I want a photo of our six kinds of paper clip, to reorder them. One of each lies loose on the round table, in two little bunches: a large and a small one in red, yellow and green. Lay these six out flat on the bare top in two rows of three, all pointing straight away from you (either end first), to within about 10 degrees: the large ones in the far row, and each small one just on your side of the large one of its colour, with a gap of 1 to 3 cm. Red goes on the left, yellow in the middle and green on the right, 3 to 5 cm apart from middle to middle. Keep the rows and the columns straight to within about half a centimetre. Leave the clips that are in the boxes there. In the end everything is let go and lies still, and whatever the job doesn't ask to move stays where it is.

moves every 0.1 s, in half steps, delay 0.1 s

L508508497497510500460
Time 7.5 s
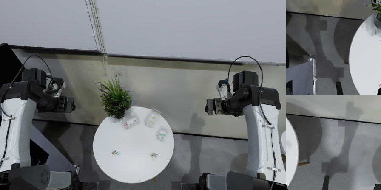C545 R589626351501587548600499500092 L412628351501589546600499500092

L517516494494520500460
L538540486490548502462
L560558479486574501479
L588580469483596504490
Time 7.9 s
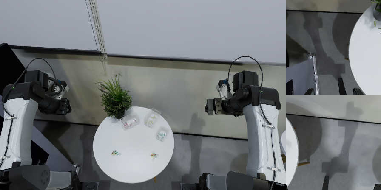C545 R589626351501587548600499500092 L414635349507592539599499485032

L606590464486608506500
L613600459489612509500
L610598460493612510500
L606600458495612512500
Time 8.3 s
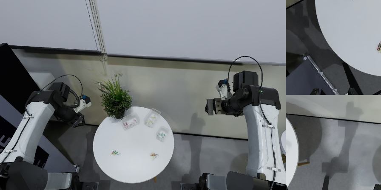C545 R589626351501587548600499500092 L432654342519597517576497435032

L603604458496610513500
L600606459498610517500
L594610459498608520500
L579602464498602523500
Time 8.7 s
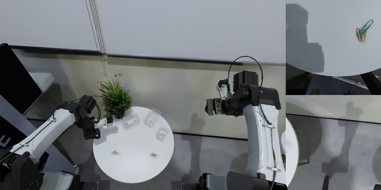C545 R589626351501587548600499500092 L450673335518598503526498403032

L565590470501596523500
L544560481502576518500
L528540487503558514500
L518526492505534507500
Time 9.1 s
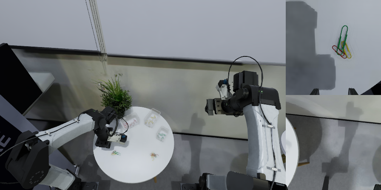C545 R589626351501587548600499500092 L459685331508600496484497401032

L515522492503520503500
L510514492501510501500
L507508495500506500500
L506504500
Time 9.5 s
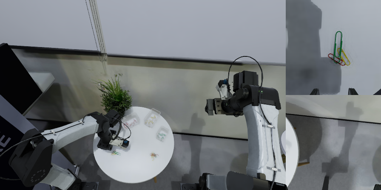C545 R589626351501587548600499500092 L460687329506600496477498403032

L504502501
L504502501
L504502501
L506502500
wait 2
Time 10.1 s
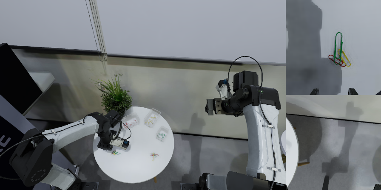C545 R589626351501587548600499500092 L461688329506600497476498403032

hold
hold
L513508495500502500500
L522516490500504500500
L532530483499506501500
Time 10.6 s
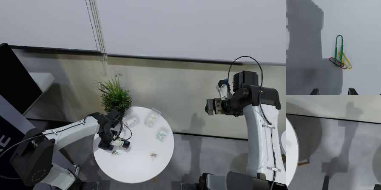C545 R589626351501587548600499500092 L463689329507600497472499404032

L536538479499506501500
L533542479
L529540480497500503500
L514534488
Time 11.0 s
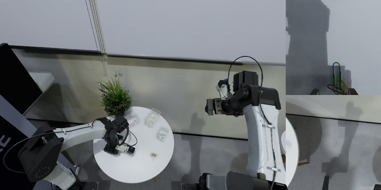C545 R589626351501587548600499500092 L470695326507600497466499406032

L503530494499494501500
L497522497499494501500
L497516497499494501500
L496514496497494503500
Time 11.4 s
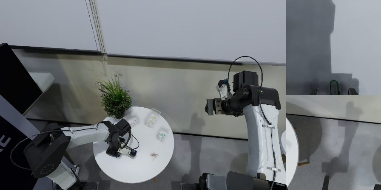C545 R589626351501587548600499500092 L470700326506600496466499406032

L493514493496494504500
L493510493497494503500
L494506497
L494506497
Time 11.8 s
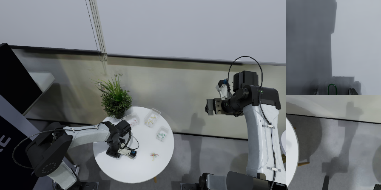C545 R589626351501587548600499500092 L470701325505600496466498406032

L496506496
L496506496
L494506497
L496506496
L493506496
L494506497
L494506495
L493506496
L493506496
L493506496
L497504500500496500475
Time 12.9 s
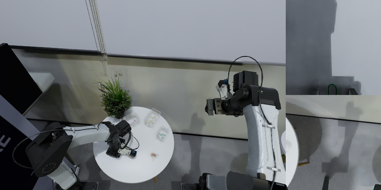C545 R589626351501587548600499500092 L470701325505600496467498406032

L500502503501496499475
L496502496499496501490
L497502494
L500488500500496500500
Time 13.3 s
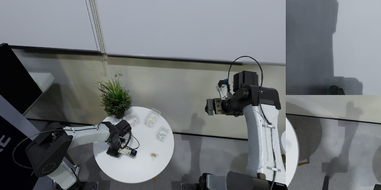C545 R589626351501587548600499500092 L471701326506600497467499406009

L506474505503498497500
L504454504
L506436505503498497500
L502426507505452494500
L496426507508406494500
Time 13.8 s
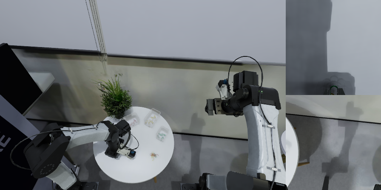C545 R589626351501587548600499500092 L469697324504600494471496404009

L492440506507376495500
L492456509507364495500
L495470509506400497500
L495480506504436498500
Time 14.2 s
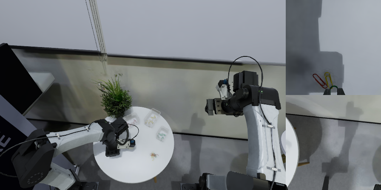C545 R589626351501587548600499500092 L468690324507600500527498404009

L494486503503468500500
L496486502503482500500
L496486502503490500500
L496486502503494500500
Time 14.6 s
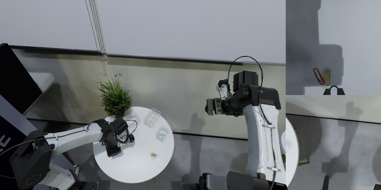C545 R589626351501587548600499500092 L467690324506600500538498408009

L499488504
L500490506
L502494504
L502494504
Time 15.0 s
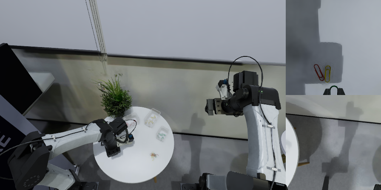C545 R589626351501587548600499500092 L467689324506600501540498408009

L503496506
L504496504
L504496504
L504496504
L504496504
L503496503
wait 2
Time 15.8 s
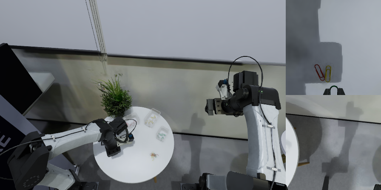C545 R589626351501587548600499500092 L467689324507600501540499408009

hold
L523500507500474500500
L545500516500450500500
L589504530499412501500
L619512538497384503500
L638516545496362502500
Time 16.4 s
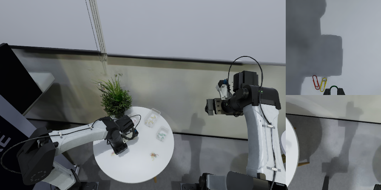C545 R589626351501587548600499500092 L481687329507600504565499424009

L637516546496350502500
L607540540497362503500
L581566530499378504500
L537574510497416506500
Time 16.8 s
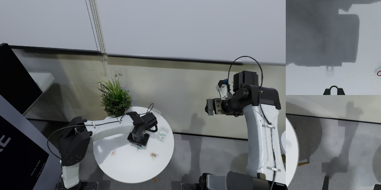C545 R589626351501587548600499500092 L503689336504600507598498478009

L514570497497450506500
L503552494499474504500
L495548490499486507500
L487546488496492510500
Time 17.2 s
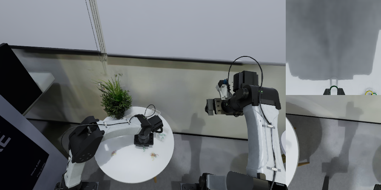C545 R589626351501587548600499500092 L507694337504600508600496498009

L482544487495496512500
L478542488495496512500
L480542490495498512500
L480542490495498512500
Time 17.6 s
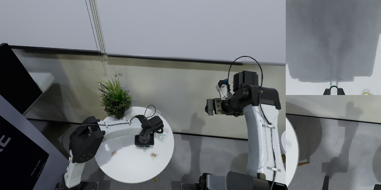C545 R589626351501587548600499500092 L507694337505600508600495499009

L480542490495498512500
L481534491496498510500
L491518495499500507500
L499506499
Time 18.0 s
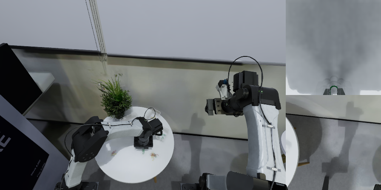C545 R589626351501587548600499500092 L505699335499600506600501500009

hold
hold
hold
hold
L506486505501500496515
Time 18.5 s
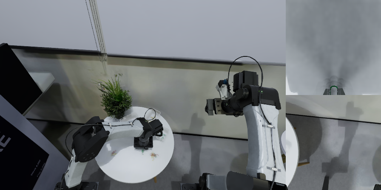C545 R589626351501587548600499500092 L505700335499600506600501500009

L512472508504500493515
L493448502503512494509
L476424497501524496500
L433402488503546494500
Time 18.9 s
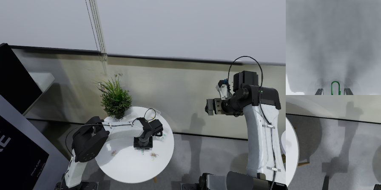C545 R589626351501587548600499500092 L503698334497600505600503497023

L400390476502564491500
L368420469500576494500
L367454468500584494500
L368482464498590496500
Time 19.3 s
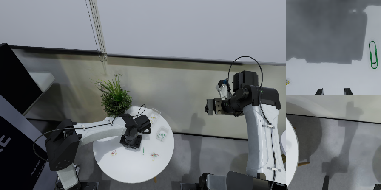C545 R589626351501587548600499500092 L483685330499600507595503468023

L374490463497592494500
L408498473498582493500
L438508479500572492500
L467516489500550492500
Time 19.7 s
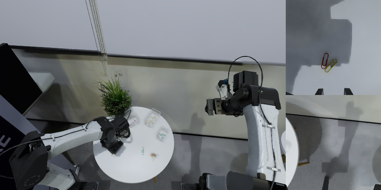C545 R589626351501587548600499500092 L464687325501600505577503436023

L480514498498532493500
L494502503500518492500
L500496500500512492500
L503496497500508492500
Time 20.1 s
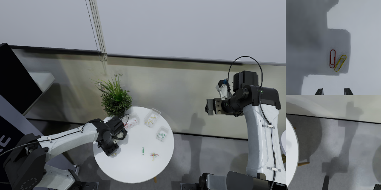C545 R589626351501587548600499500092 L461689326501600504569502428023

L504494496500506492500
L504494496500504492500
L504494496500504492500
L503492497498502493500
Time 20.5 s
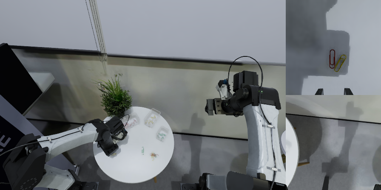C545 R589626351501587548600499500092 L461689325502600504568501426023

L503494497
L501496499
hold
hold
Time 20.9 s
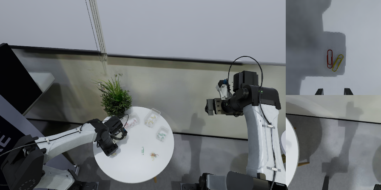C545 R589626351501587548600499500092 L462688325505600503567499426023

hold
hold
L510506504500514500476
L522514506500530500476
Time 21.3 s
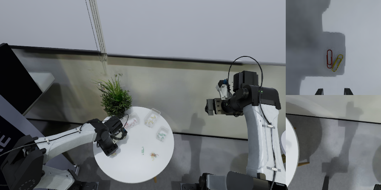C545 R589626351501587548600499500092 L462688325505600503566499425006

L534528510500546500494
L543540512499558501500
L544546508499560501500
L543546507500560500500
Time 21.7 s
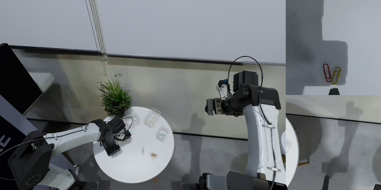C545 R589626351501587548600499500092 L466694327506600502548499412000

L531540504500542500500
L517536499499526501500
L507532495497514503500
L502530491496508504500
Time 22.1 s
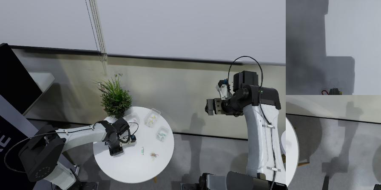C545 R589626351501587548600499500092 L470698329508600503533500406000

L501526490496506504500
L501520490494504503500
L501518490496504502500
L501516490497504503500
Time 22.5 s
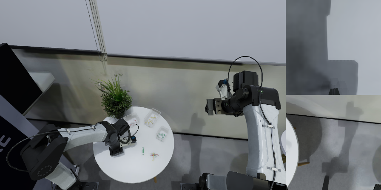C545 R589626351501587548600499500092 L470699329508600503532500405000

L501516490496502504500
L502514491
L501512493
L500506497
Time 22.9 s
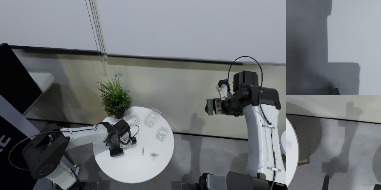C545 R589626351501587548600499500092 L470700327506600501531499405000

L501504499
hold
hold
hold
